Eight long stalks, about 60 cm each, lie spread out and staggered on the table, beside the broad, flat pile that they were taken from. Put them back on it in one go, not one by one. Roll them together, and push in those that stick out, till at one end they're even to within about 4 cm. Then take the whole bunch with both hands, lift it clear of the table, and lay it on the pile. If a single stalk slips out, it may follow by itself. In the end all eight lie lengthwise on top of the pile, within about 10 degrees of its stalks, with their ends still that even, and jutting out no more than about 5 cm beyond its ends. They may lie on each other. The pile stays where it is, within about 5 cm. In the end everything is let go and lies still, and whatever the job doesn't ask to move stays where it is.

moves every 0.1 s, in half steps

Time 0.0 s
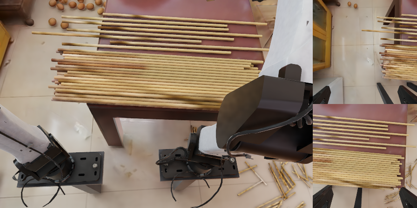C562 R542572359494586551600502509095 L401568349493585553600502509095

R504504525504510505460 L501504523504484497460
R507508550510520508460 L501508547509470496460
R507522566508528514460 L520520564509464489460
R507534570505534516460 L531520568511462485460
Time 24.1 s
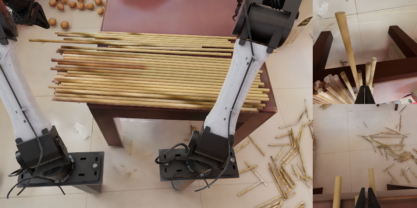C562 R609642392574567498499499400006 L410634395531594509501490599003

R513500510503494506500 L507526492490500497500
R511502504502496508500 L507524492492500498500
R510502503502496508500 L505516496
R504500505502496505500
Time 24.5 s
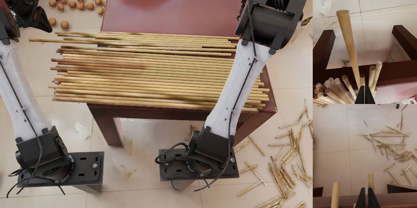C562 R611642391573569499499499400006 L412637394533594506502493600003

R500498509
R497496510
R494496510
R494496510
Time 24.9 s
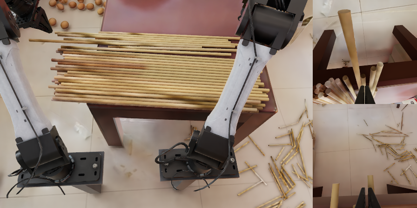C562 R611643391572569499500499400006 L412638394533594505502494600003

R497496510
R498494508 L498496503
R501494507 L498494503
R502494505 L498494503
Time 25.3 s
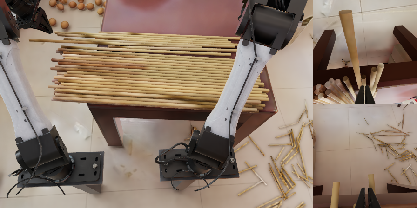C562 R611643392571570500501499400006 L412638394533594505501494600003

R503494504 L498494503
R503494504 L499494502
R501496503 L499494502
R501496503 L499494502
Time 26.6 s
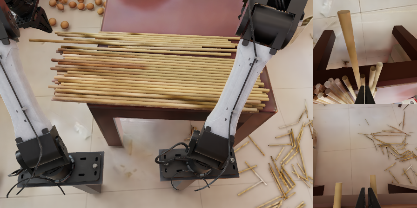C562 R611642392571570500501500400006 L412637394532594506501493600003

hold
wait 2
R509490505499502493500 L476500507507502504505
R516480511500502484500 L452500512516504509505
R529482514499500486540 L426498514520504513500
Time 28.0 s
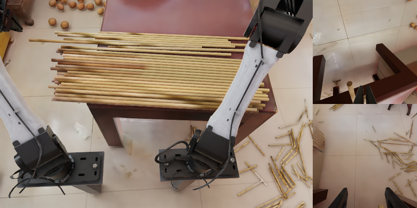C562 R623638397571570509511502401054 L384640396518594528499471596006

R503552511494474524500 L451544509518500512500
R501554507493472526500 L479550504510502508500
R497554501491472525500 L500558496503504502500
R497548501494478519500 L501542498
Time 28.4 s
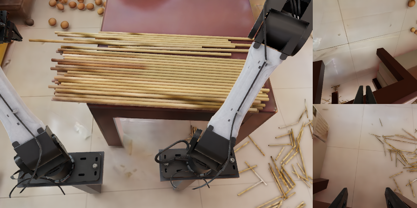C562 R624641398564576515520502402054 L381648393516594530498470595006

R492544498494488515500 L506530506503504502500
R486540497494496510500 L513524510503506499500
R480538496494502506500 L520516509501506498500
R478536495494508506500 L527512508500506496500
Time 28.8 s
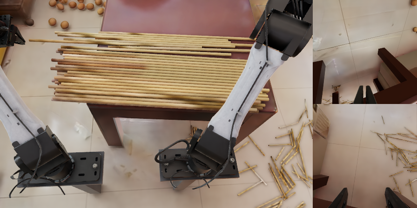C562 R625642398561578516523503403054 L383651393517594529498471596006

R479536493494508506500 L523512508500506496500
R473536494495510504500 L519508506500504496500
R473534494495510502500 L516506504498504495500
R476532494495510502500 L514506503
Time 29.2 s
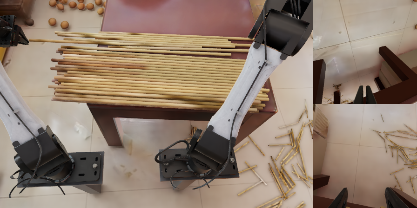C562 R622642398560578515520503402054 L385652393518594528499471596006

R474532493495510502500 L511506504
R474534493493510501500 L509506505
R474532493493510501500 L506506506
R477532492493508501500 L504506505
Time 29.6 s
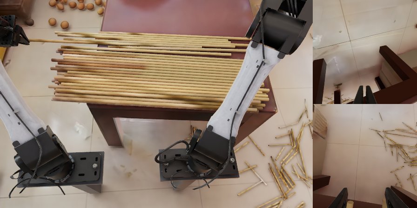C562 R620642398561578513517503402054 L386652393519594528500472596006

R484532491493506501500 L504506505
R490532490493506501500 L504506505
R492532489492504502500 L502506505
R491532491492504502500 L503508504
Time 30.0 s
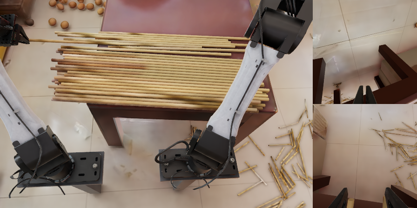C562 R619642398562578512516503401054 L386651394520594529500471596006

R491532491494502503500 L502510501
R492528493495502502500 L504514497
R493518496 L502514497
R495510497 L502512497
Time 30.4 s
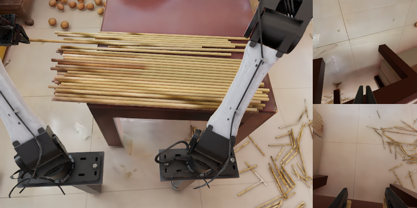C562 R618645397561578510515501401054 L386652394520594528500471596006

R497506496 L501508498
R500506496
R500506496
R500506496
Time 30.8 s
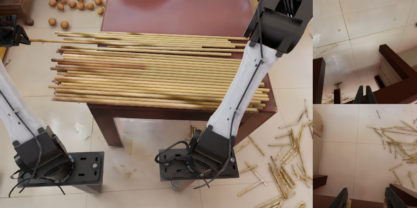C562 R618646397561578510515501401054 L386652394521594528500471596006

R499504497
hold
hold
hold
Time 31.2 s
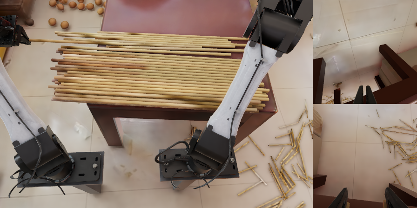C562 R618646397561579509515500401054 L387652394521594528500471596006

hold
R497500501500502500500 L503500499
R494500499501504498500 L505500498
R489500499501506498500 L510500499498500499500
R484498500501508498500 L513500498
R480498503501508498500 L514500496497500498500
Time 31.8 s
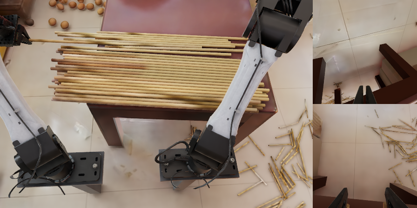C562 R617646397562578508512501401054 L387652394521594528501471596006

R478496499498508499500 L515500494495498497500
R474498497498508499500 L518502492494498494500
R474498497498510499500 L518502492494498494500
R470496497499510497500 L523502492492498493500
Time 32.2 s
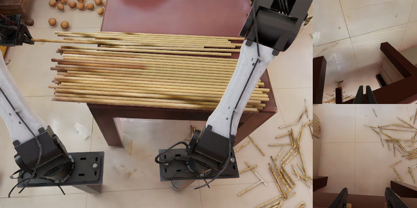C562 R613646397563577506508501400054 L390652394522594526502473596006

R466498495498512499500 L525502491490498492500
R462496495497512498500 L533502491490498492500
R461498492497512498500 L532500492490496492500
R458494493497512496500 L533500493490496492500
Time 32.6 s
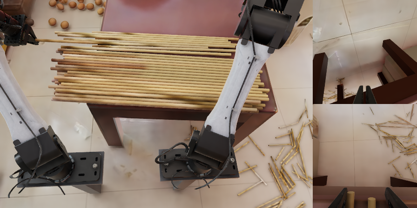C562 R607647397564577503504501400054 L394653394524594523503476597006

R458492493499512497500 L535502490489496491500
R455492491499514497500 L536502488487496490500
R452492492497512496500 L536500488487496490500
R450492491497512496500 L539500487487494490500
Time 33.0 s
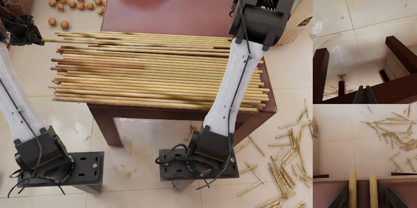C562 R600647397565576501499502400054 L399653394527594519503480598006

R449492490497512496500 L538500489487494490500
R449492490497510496500 L538500489486494492500
R451492489497510496500 L539500487486494492500
R454492488497508496500 L538500489486494492500
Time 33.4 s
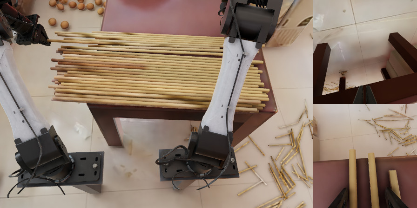C562 R592647397565576499496502400054 L405653394530594515503484599006

R454492488497508498500 L536502488486494492500
R455492486497506498500 L536502485485494494500
R458492486495506497500 L533502486487494495500
R470492488495504497500 L526500487489494496500
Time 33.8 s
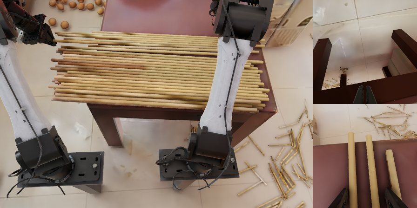C562 R585647397566575498494503400054 L410653394531594511503487599006

R476492486495504497500 L521502487489494496500
R480492487 L518502485489494496500
R481490489 L518502485489494496500
R485492489 L514502487490494497500
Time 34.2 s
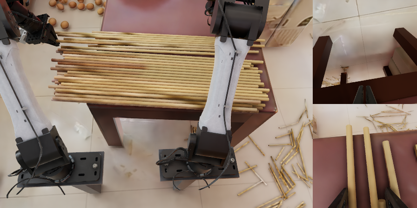C562 R582647397566575498493503400054 L412653394532594509503489599006

R484492491 L514502487490494497500
R484492491 L514502487490496497500
R487492490 L512502486490496497500
R486490492494498499500 L512502486492496498500
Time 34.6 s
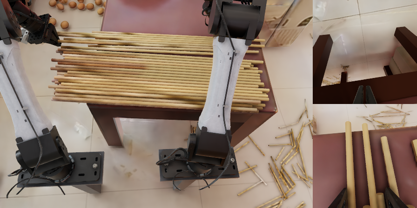C562 R580646397566575497493503400054 L414653394532594508503490599006

R485492494 L511502488492496498500
R488492493 L511502488492496498500
R488494493 L511502488492496498500
R490494494 L511502488492496498500
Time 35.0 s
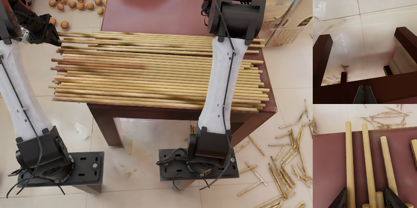C562 R579646397567574497493502400054 L414653394532594508503491600006

R490494494 L511502488492496498500
R488494493 L510502487492496498500
R487494495 L507500488494498499500
R489496496 L506500490
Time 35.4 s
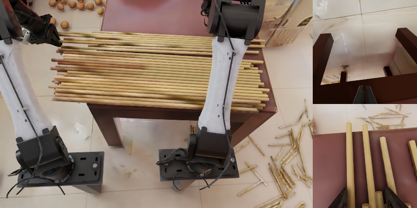C562 R579646396568574496493501400054 L415653393532594506501493600006

R489496499 L505500491
R493498501 L506498494
R496500500 L504498497
L502496501
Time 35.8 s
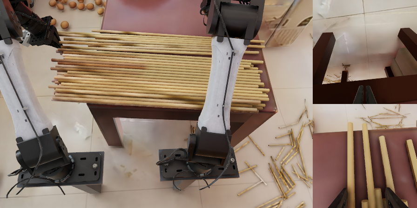C562 R578645396567574495494500400054 L415654392533594504501495600006

L501494503
L501494503
L501494503
L501494503
L501494503
L501494503
L501494503
L501494503
L501494503
L501496503
L501496503
L501496503
L501496503
L501496503
R503496502502500497500 L494490494497500496500
R506492501502500492500 L487484486493502496500
R512482502500500484500 L478462486493500496500
R518474501499498477500 L468446491495498497500
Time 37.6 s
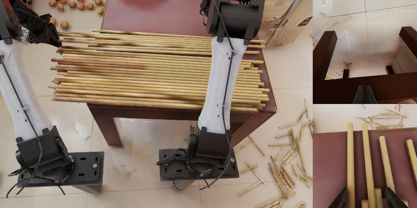C562 R578645396568573496494500400054 L415650392534594502502497600006

R523466504498496476500 L471438495
R532458504496492475500 L474432497
R548452499498490492460 L478436502498492508500
R562446496501488507460 L483440509499488518500
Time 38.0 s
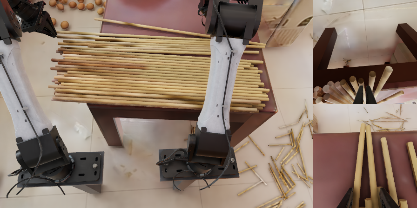C562 R578644397569573498498500400027 L415640393534594503501497600006

R571446487503488523471 L511452509499488527500
R582454480503490531494 L534454512497488535500
R567462482503492523500 L530468512499490531500
R557468484502490524500 L533486511497488530500
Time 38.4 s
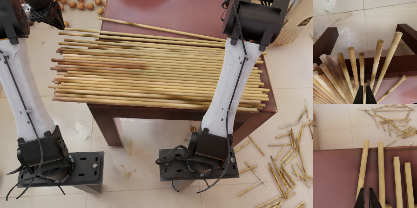C562 R588641394555584501498503400008 L426632394524597501503498600006

R554474482503488527500 L529502509496486532500
R546476482503488523500 L513510505494484531500
R558472478504490525500 L522506510496486532540
R565472477506492526500 L535500515498488536540
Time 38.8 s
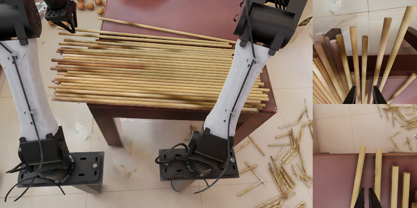C562 R592642392541591504500504400008 L434632393515599497501503600025

R556472481503492523500 L524500514500488532540
R569474483505496516500 L530502512499488534540
R578486484505500512500 L532506513499486534540
R570496482501500507500 L518506512500486532520
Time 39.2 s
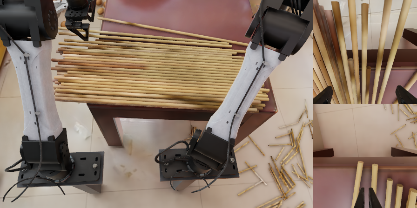C562 R601639390526596511498511401008 L447632393502600494501506600091

R554514482495498504500 L522512519502488529505
R535526483492496502500 L523516524503490523500
R524526486490496501500 L521522528504492521500
R524518490492496498500 L511530525502492517500
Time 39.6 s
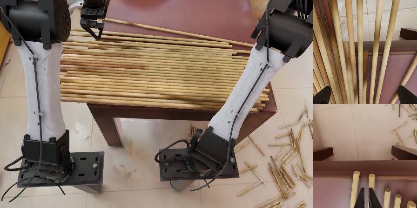C562 R603642389521597510497511401008 L457630394495600497501503600093

R524514490491498495500 L504544518497494517500
R521512491490498492500 L496550516495494513500
R519512490490498490500 L491548516495496513500
R522512489490498490500 L487542516496496511500
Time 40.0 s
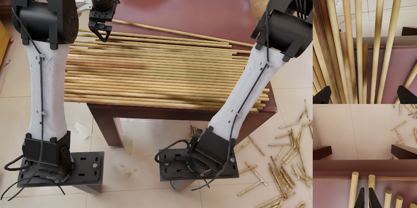C562 R603644389519598510498511401008 L461633394493600495502505600093

R517514491490498490500 L482534515499496511500
R512516491488498489500 L478530515499494511500
R510520490486500488500 L473530515499494511500
R512520486486500488500 L471530516499494511500
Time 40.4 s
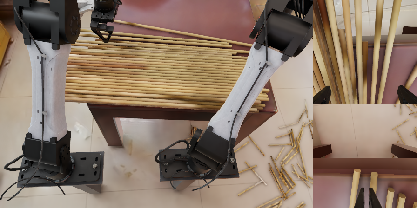C562 R601644389519598510499510401008 L462633394493600495502505600093

R514520483486502488500 L471530516499494511500
R517520482487502486500 L472530517499494511500
R520518481487502486500 L477526512500496509500
R522514485489502487500 L483516509501496507500
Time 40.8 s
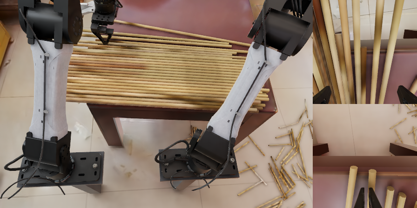C562 R599646389519598507500507400008 L460637395489599493501507600093

R526508487491502488500 L489504508
R527508485491502488500 L492500507
R526508487491502488500 L494500506
R526510487491502488500 L498500503
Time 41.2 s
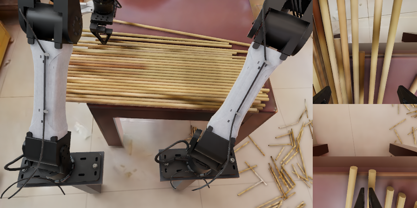C562 R599646388520598507500507400008 L459637396488599494500506600093

R524508486491502488500
R520508488493502492500
R516508493494502494500
R509506496
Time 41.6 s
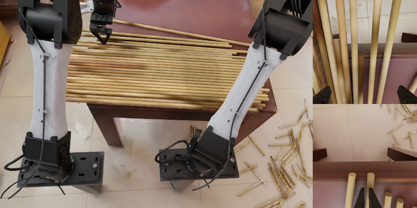C562 R602646388525597505500505400008 L459637396488599495500505600093

R504506497
R498506495
R496506495
R496506495
R496506495
R494494494 L502488505504502497500
R494482494495500504500 L502476513509502496500
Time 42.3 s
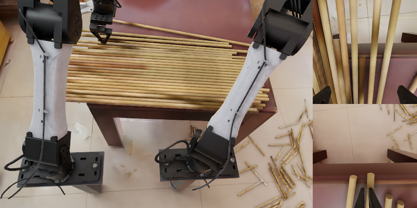C562 R603646388526596504499505400008 L459637396488599495500505600093

R497458498 L506460535516502495460
R499434502498500503500 L506444556526502494460
R501422503 L507442582534502492460
R502418505505500498500 L505460590534502492460
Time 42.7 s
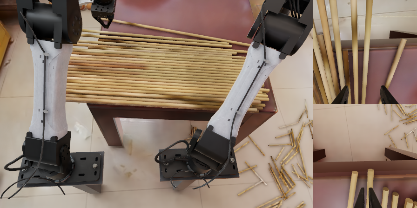C562 R603641389525597501499501400008 L460630404490599507499492600035

R511438497508498498500 L506486597532504492461
R520452488508498498500 L505508599532504492481
R520460488508498498500 L505516569521504496500
R536460481512498495500 L505522569524504495500
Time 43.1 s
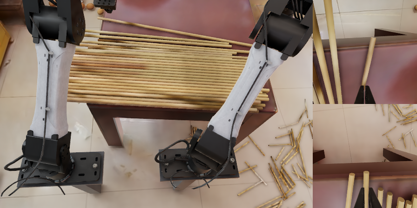C562 R605640386524597500499500400008 L461631415492598519499481598004

R548462476516496493500 L507518582531506494500
R553472475518496492500 L504530580531506494500
R557474479523498488500 L501546567526506494500
R544486495526496487500 L499554543516504495500
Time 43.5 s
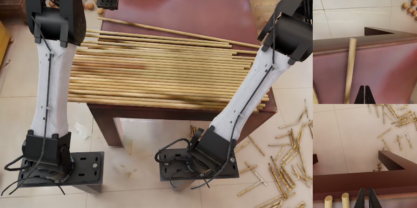C562 R612646377523597498497498400008 L461636423495595530499470595004

R527494508526496487500 L500552530511504497500
R520484522523494488500 L501534523508504498500
R509472533521494487500 L503528520507504499500
R504466534519494486500 L500532516505504498500
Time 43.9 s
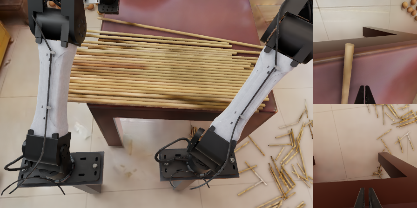C562 R613652374524597499497499400008 L461641425495595532498468595004

R490464531512496486500 L500536512
R481456530510496487500 L501536507
R486446533510496487500 L499528506
R487446527510498487500 L499518506
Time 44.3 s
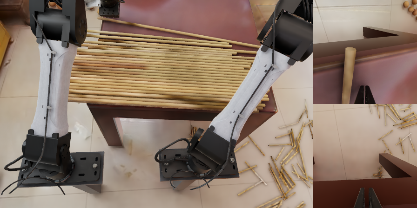C562 R610654376526596499499499400008 L461644426495594532498467595004

R488448521509500489500 L501512507
R481448522508500490500 L499510506
R479448521508500493500 L500510504
R474450522509498496500 L500510504
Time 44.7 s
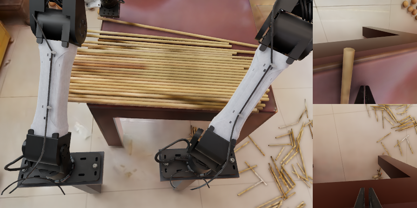C562 R610654377530595497498497400008 L461645426496594533498467594004

R469452522508498498500 L498508503
R469452522510498499500 L498506503
R470454520511496501500 L499506502
R470456520510496503500 L500504500
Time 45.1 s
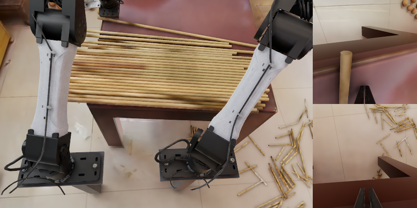C562 R610653377533594496497497400008 L461645427496594534500466594004

R471456518510496503500
R471456518510496503500
R471456518510496503500
R475462516510496503500
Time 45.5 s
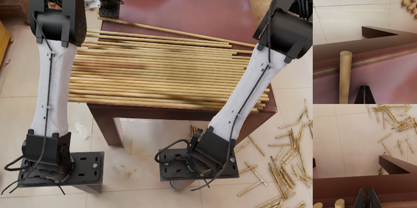C562 R608650379532595499499499400008 L461645427496594534500466594004

R485474510508498502500
R498490499
R509500496
R517498498
